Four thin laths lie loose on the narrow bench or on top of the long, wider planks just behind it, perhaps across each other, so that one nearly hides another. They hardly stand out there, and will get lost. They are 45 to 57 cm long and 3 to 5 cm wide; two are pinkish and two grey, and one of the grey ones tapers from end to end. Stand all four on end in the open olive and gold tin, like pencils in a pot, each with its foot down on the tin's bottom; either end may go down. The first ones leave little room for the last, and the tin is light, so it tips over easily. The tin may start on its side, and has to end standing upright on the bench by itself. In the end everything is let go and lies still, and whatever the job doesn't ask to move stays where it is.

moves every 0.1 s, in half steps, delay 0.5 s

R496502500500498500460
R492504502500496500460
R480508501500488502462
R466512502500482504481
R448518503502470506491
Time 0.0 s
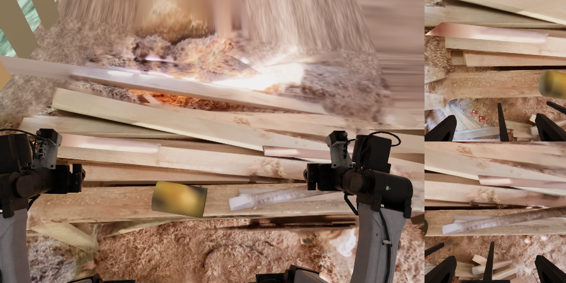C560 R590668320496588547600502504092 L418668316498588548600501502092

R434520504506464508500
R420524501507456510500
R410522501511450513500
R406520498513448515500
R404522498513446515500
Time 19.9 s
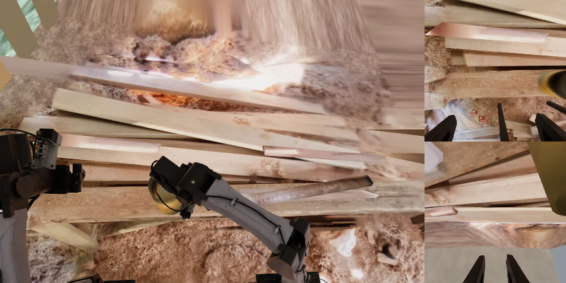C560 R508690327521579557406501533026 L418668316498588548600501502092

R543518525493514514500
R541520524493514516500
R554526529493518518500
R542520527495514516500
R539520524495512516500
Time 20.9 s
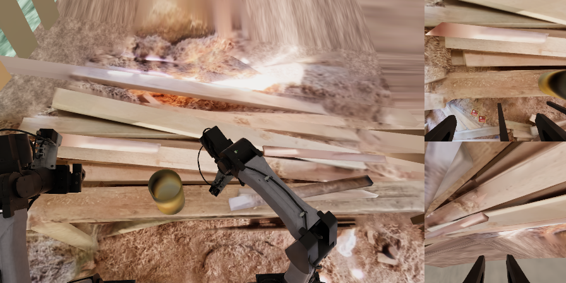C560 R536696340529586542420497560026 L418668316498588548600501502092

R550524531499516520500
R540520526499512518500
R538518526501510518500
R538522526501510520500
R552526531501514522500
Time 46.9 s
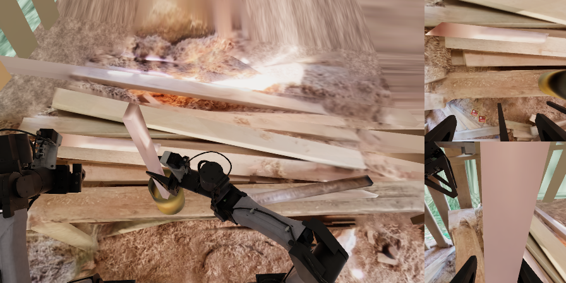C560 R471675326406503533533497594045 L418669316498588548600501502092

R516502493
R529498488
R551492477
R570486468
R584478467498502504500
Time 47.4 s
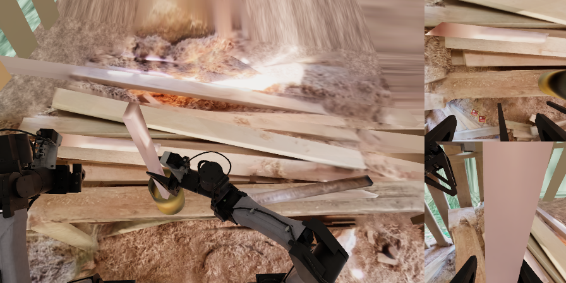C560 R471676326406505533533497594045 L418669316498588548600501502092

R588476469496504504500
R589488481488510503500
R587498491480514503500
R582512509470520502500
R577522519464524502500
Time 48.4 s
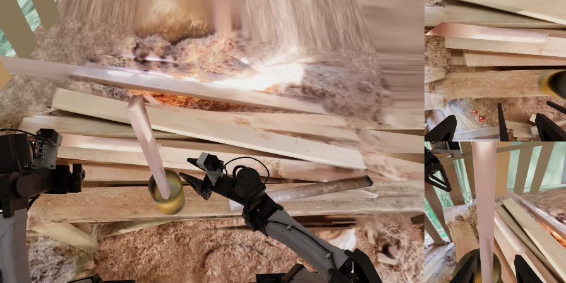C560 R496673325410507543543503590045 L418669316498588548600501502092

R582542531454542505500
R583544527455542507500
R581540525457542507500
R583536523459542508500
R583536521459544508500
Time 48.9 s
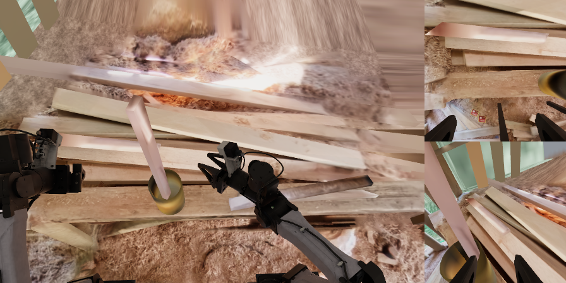C560 R510678333420518557560523577045 L418669316498588548600501502092

R583532519461544510500
R581524517463544510500
R583518515467544510500
R581516513467544510500
R582522509467544510500
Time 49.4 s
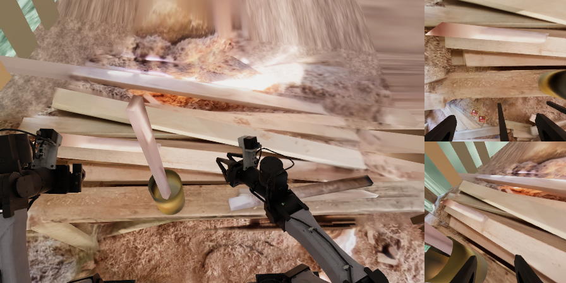C560 R525687339435534568575542551045 L418669316498588548600501502092

R580524507467544508500
R580528503465546508500
R580532501465546508500
R580538499463546508500
R580546497461546508500
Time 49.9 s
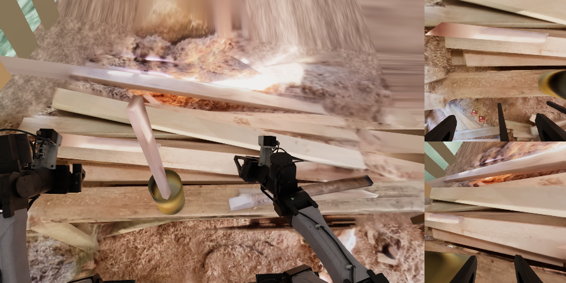C560 R541696343451550572583553519045 L418669316498588548600501502092

R579548493462546506500
R579548489462546506500
R579546485462546506500
R579544481462546506500
R578544477462546506500
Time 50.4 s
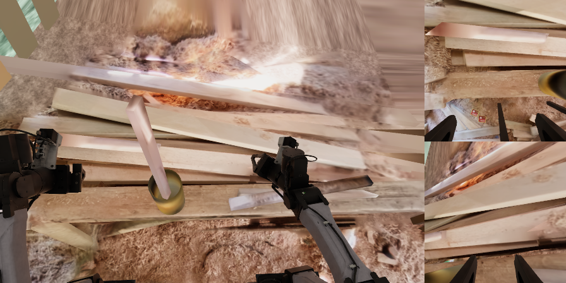C560 R556701344468562571581557487045 L418669316498588548600501502092

R576544472462546504500
R576544470462546504500
R576544466460548504500
R574542462460548504500
R573542460460546504500
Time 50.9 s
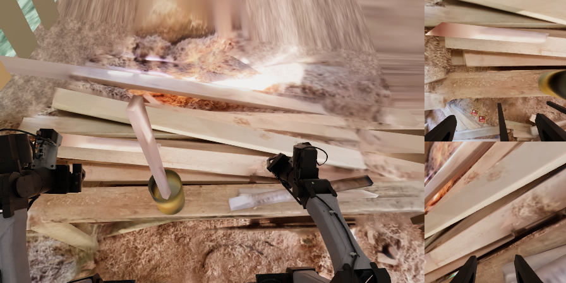C560 R571708343482576562571554455045 L418669316498588548600501502092

R571542456460546504500
R565540456462542504500
R549532459468534502500
R540526462472530500500
R534522464474526500500
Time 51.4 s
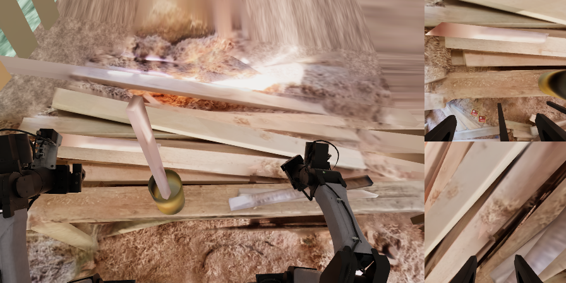C560 R585715340494587548554544428045 L418669316498588548600501502092

R534522468474524498500
R528520468476520499500
R524520469478518499500
R522518469480516499500
R522516471480516499500
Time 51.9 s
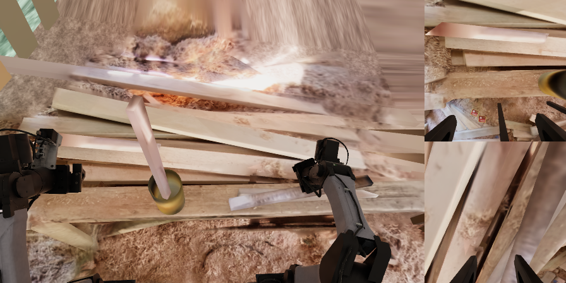C560 R595719336500594535536533413045 L418669316498588548600501502092

R520516471480516499500
R518514473482514499500
R516514473482514499500
R512512475484512497500
R507510476486510497500
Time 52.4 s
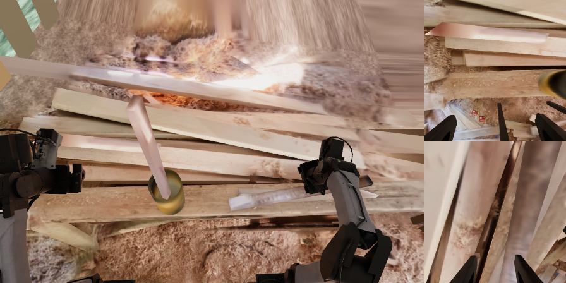C560 R600721334501596528528527408045 L418669316498588548600501502092

R505510478486508497500
R503510478486506497500
R505510478486506497500
R503508480490506499500
R501506486492504500500
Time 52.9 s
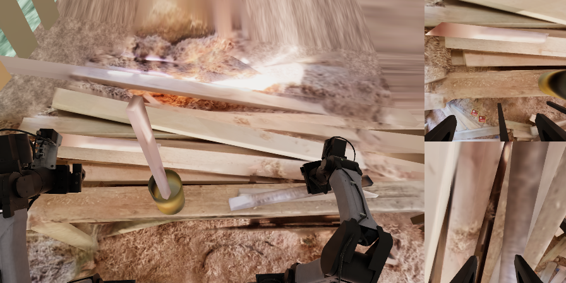C560 R602722333502597525524524406045 L418669316498588548600501502092

R500502494
hold
hold
hold
hold
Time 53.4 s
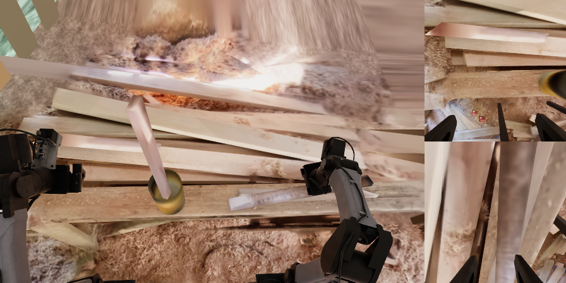C560 R603723331503598520521519404045 L418669316498588548600501502092

R498504500500498500514
R498508498498498500514
R498514498496498502507
R496520496
R496516496
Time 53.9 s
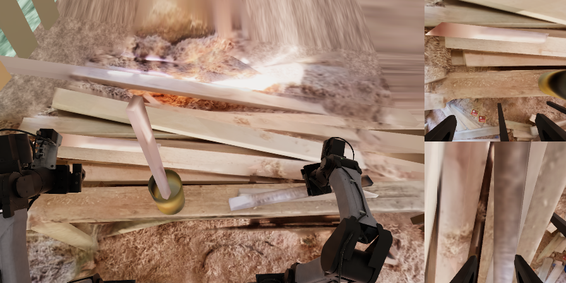C560 R603724330504598518520517404045 L418669316498588548600501502092

R496514496496498502500
R496518494
R496518494
R496512494
R496510496
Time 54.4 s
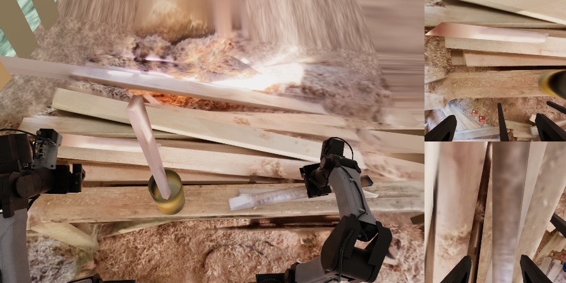C560 R603725330503599517520516403058 L418669316498588548600501502092

R496512496
R496512494
R496512494
R496512496
R498508498
R500504502
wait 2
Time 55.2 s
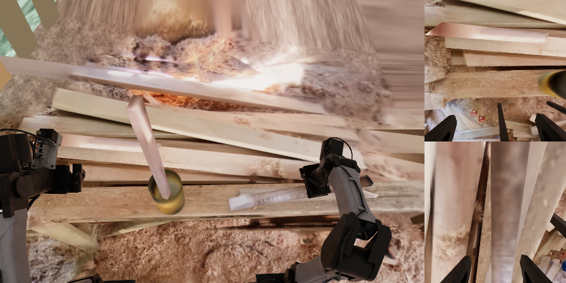C560 R603726330503599516520515403058 L418669316498588548600501502092

hold
hold
hold
hold
hold
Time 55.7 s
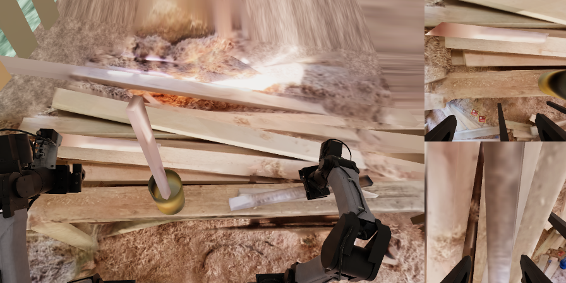C560 R602727329503599514520513403058 L418669316498588548600501502092

R498508500496500502500
R498516498494500502500
R498528498490500503500
R498532498488500503500
R498532498488500503500
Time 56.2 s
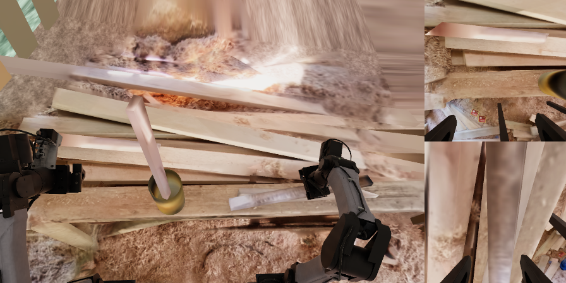C560 R603727329503599515521514403058 L418669316498588548600501502092

R498518500492500504500
R500510502
R500506504496500502500
R500510504
R498514502494500502500
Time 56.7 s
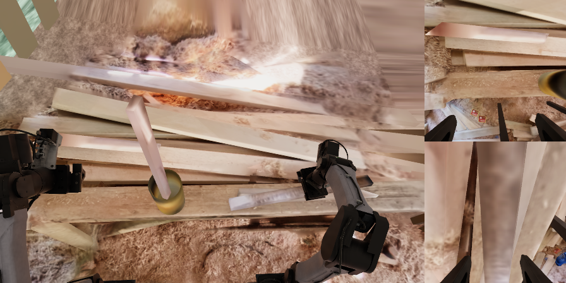C560 R602732328501600508520508402058 L418669316498588548600501502092

R500510504496500502500
R500508506496500502500
R500506506
R502500508
R501492510
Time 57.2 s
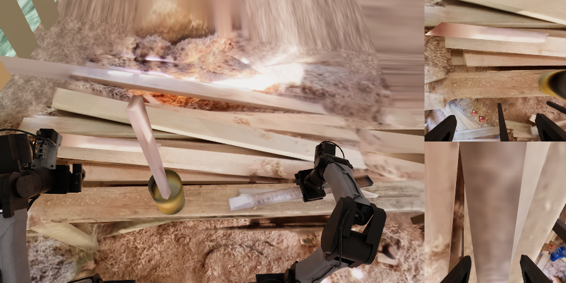C560 R602737327500600503520503402058 L418669316498588548600501502092

R501492510
R502492508
R502492508
R502492508
R500492508
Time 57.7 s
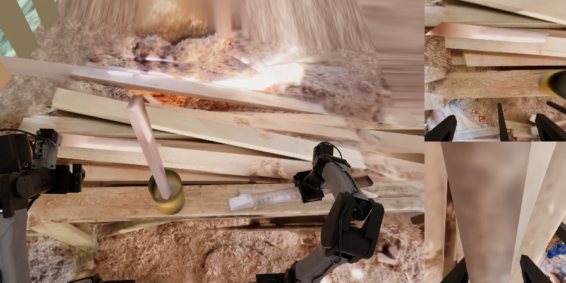C560 R602740327499600500521500402058 L418669316498588548600501502092

R500494504
hold
R496500496
R496500496
R496500496
R498500496
R498500496
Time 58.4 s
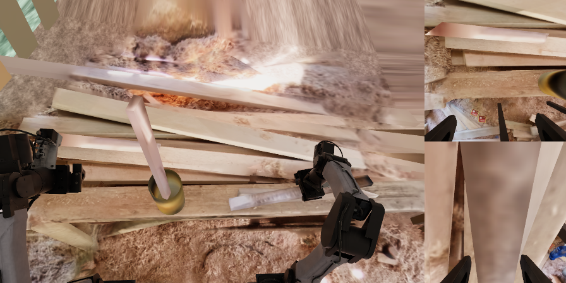C560 R602739329499600502521502402058 L418669316498588548600501502092

R498500496
R498500496
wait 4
R500500500498502500460
R500500500498500500460
R500500500500500500460
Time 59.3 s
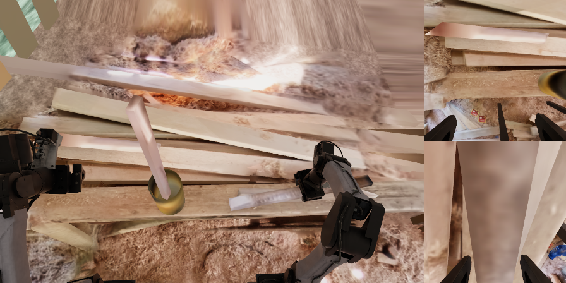C560 R602739328499600501521501402058 L418669316498588548600501502092

R502504500500500500461
R500504500500500500461
hold
R500498502
R500494500
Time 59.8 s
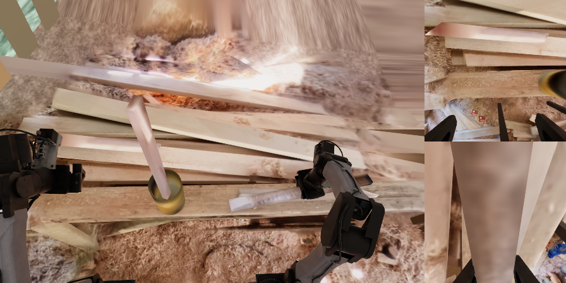C560 R602738328498600500520500402040 L418669316498588548600501502092

R500478502
R500464502
R494440508504496498490
R487422509508494498463
R475402515514486497463
R463382520520480495463
R448368529531472492490
R440364534537466490490
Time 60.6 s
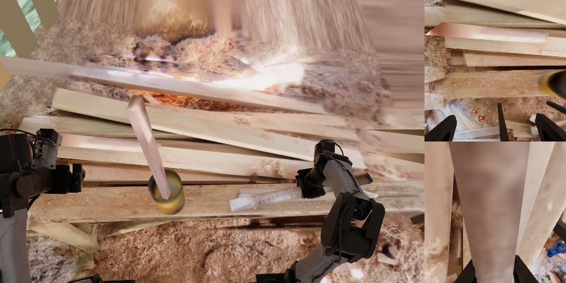C560 R602737328498600500520500402039 L418669316498588548600501502092

R434370532539462490490
R432372530539460490490
R432374530541460490490
R432370528545460491490
R432366526547460489490
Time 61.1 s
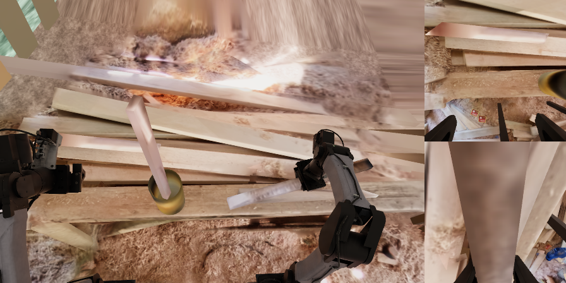C560 R597723333500600507530507405039 L418669316498588548600501502092

R432364524549460489490
R433362522551460489490
R435362518553460489490
R437358516555462489490
R435354516557462489490
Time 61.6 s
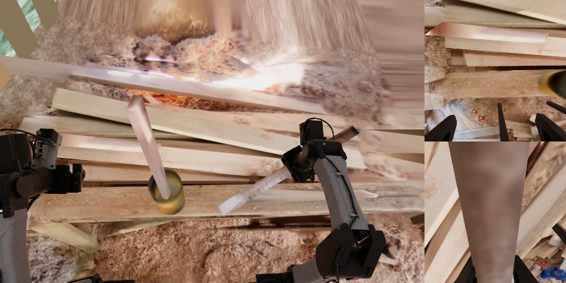C560 R582706339499597525553522418039 L418669316498588548600501502092

R435350514559462491490
R433348514561462492490
R433346510562462494490
R431340510564464494490
R455364513556476497490
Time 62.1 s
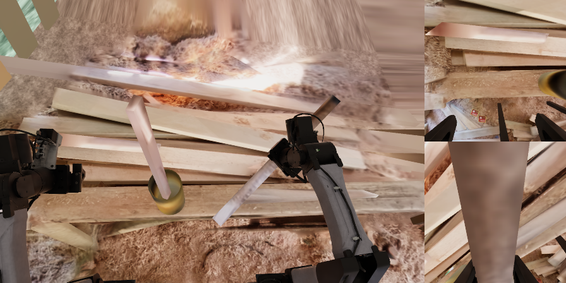C560 R566690340492590542573534440039 L418669316498588548600501502092

R455358511560476500490
R449352509564474502490
R457362509558478503490
R449344507564474506490
R446336503568474508490
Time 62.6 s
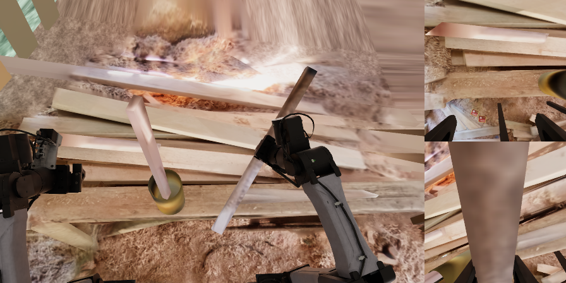C560 R552675339483582555586539468039 L418669316498588548600501502092

R456350503562478508490
R448342497564476510490
R446332495568474510490
R456346497561480512490
R446338491565476514490
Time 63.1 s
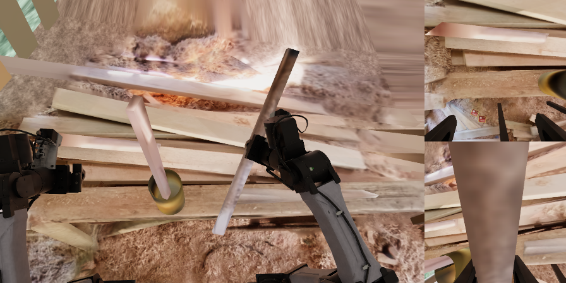C560 R542665338476575562591539489039 L418669316498588548600501502092

R445332489567474514490
R457344489561480516490
R449336487565478518490
R470358494555488517490
R455346485559480518490
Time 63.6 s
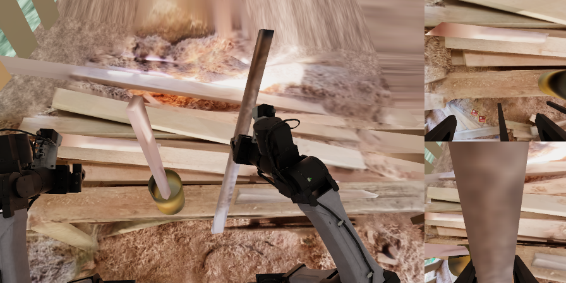C560 R531655336465565567592537512039 L418669316498588548600501502092

R470358492553486519490
R453350487559480520490
R435348480561476518490
R445358483555480519490
R443358485557480521490
